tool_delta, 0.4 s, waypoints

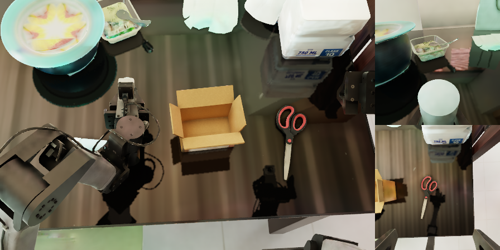R 339 556 296, -1 89 45, 100 0 2, 91. L -120 801 421, -7 20 98, 100 7 6, 31. Camera 858, 3 92 39, 100 -4 0

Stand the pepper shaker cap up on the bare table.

R500500500500500500501 L502508503501506492493
